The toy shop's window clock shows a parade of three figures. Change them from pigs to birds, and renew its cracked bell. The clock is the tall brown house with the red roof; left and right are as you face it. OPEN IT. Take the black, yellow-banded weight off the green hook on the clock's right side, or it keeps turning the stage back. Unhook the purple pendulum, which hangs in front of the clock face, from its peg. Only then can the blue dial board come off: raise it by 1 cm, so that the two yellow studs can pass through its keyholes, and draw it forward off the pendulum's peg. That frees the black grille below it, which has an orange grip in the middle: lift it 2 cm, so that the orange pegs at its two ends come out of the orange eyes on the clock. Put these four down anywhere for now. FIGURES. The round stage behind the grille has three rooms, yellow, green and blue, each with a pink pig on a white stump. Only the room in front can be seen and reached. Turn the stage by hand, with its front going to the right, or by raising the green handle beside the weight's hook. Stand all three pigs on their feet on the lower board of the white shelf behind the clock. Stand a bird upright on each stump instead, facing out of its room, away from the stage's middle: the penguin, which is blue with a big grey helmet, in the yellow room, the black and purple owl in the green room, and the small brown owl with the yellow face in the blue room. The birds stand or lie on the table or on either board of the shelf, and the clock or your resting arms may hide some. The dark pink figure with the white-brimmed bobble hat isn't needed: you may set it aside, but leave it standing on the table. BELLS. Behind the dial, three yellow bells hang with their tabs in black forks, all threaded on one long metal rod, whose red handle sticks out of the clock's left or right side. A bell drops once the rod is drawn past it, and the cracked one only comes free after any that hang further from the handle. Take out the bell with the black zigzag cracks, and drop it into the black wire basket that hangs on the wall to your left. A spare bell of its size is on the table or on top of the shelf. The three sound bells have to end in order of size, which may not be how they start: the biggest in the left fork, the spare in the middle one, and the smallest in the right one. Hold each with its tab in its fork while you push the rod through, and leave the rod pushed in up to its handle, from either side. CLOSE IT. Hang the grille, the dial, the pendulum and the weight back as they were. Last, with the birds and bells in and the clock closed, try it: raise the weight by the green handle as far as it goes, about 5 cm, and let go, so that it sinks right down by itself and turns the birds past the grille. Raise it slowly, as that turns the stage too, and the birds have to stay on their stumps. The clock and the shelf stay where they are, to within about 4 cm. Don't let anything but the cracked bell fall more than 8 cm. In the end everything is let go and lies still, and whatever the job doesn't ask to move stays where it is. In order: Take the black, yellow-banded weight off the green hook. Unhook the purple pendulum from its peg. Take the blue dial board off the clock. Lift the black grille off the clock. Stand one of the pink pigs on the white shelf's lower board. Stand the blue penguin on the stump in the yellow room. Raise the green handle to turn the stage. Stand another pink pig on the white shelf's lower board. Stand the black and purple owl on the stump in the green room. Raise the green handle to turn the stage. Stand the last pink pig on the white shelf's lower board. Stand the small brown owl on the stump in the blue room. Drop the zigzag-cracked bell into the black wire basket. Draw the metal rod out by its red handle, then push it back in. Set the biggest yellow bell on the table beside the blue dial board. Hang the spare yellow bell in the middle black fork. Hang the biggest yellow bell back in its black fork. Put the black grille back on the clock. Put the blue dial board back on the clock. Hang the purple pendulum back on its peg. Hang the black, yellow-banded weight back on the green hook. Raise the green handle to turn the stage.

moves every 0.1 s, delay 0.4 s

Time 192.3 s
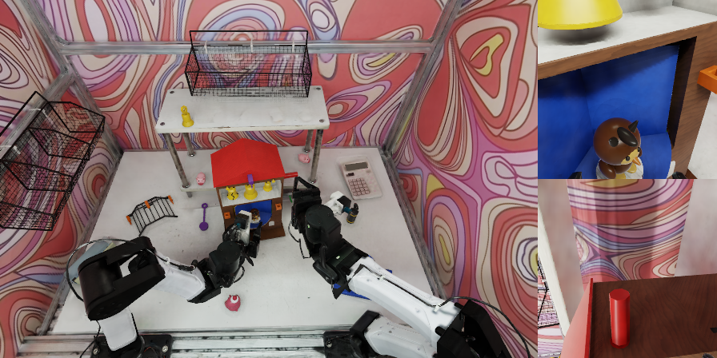C551 R521657367480513597503599487070 L489689359534514593594500466045

L478471490497475504487
L478476489497478505492
L478475489498480505500
L479475489498482504500
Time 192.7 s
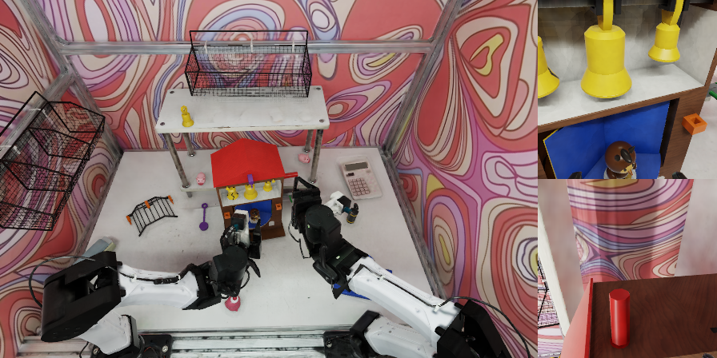C551 R521657367480513597503599487070 L488675353518513597598495482043

L480475490499484503500
L481476491500485503500
L480479492500486504500
L481487503500488505500
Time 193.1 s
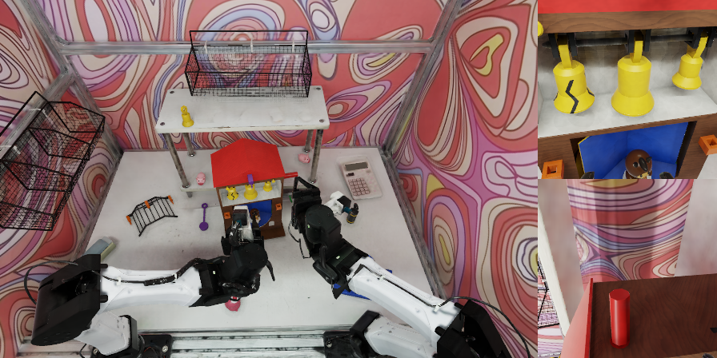C551 R521657367480513597503599487070 L486668351500516599600497501032

L481495514500491506500
L481501523500494506500
L483501530501495505500
L490501521501498504500
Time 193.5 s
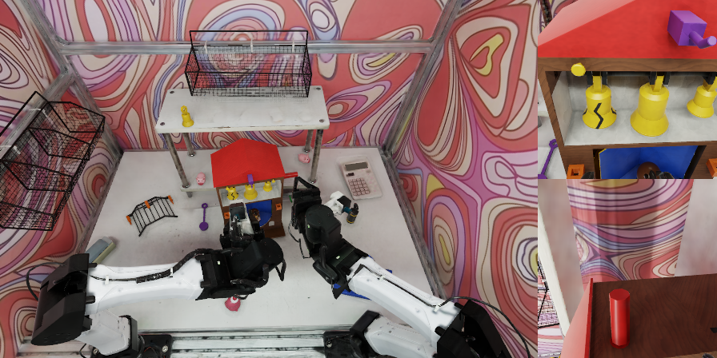C551 R521657367480513597503599487070 L484660350488517598599494513032

L498499510500501503500
L501498502500502503500
L500499500499501503500
L499500500499501503500
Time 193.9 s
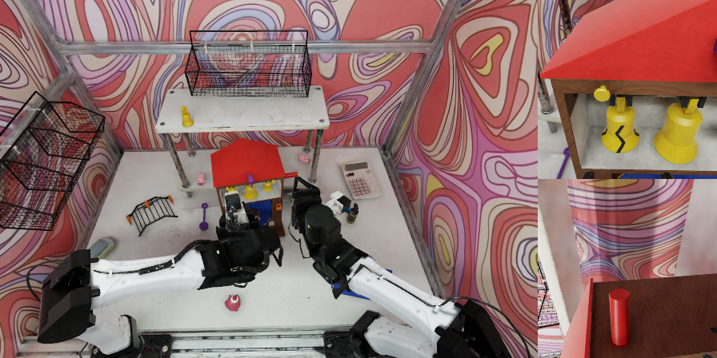C551 R521657367480513597503599487070 L478661356481517597598496520032

L498500500499500503500
L498500500499500503500
L498499500
L498499500
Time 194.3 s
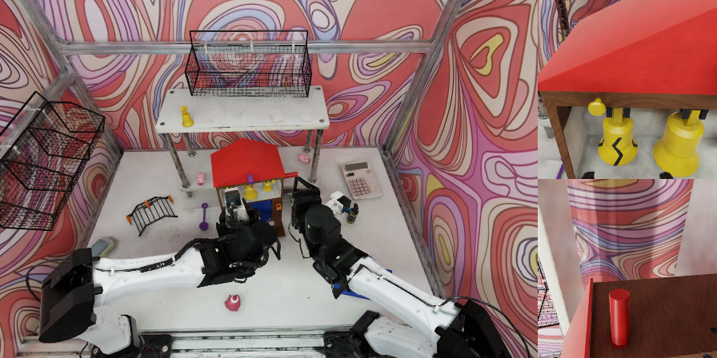C551 R521657367480513597503599487070 L479660358482516597598496519032

L498499500
L498499500
L499498500
L499498500
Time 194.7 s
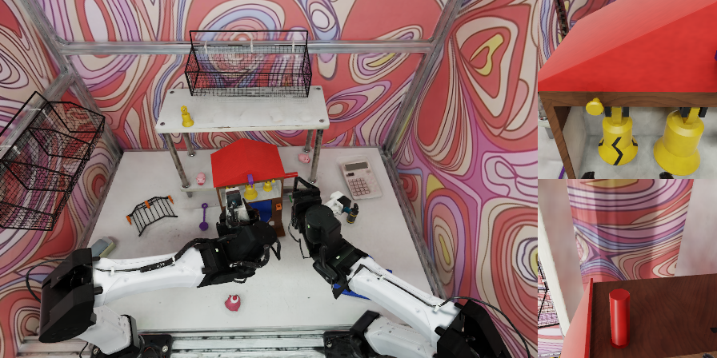C551 R521657367480513597503599487070 L479661358482517597598498519032

L499498500
L499497500
L500497500
L500497500
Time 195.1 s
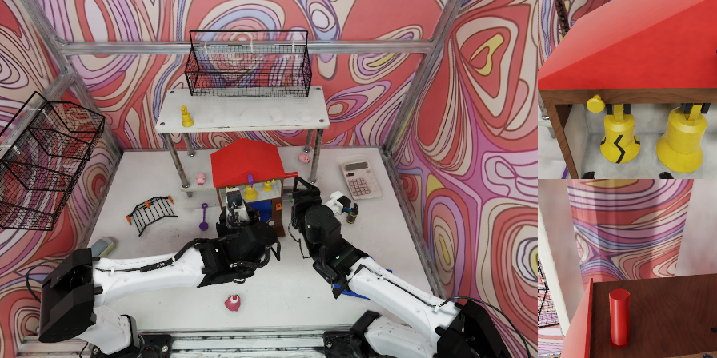C551 R521657367480513597503599487070 L479661358482517597598500519032

L500497500
L500497500
L500497500
L500497500
L500497500
L500497500
L500497500
L500498500
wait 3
R497499510 L497500510
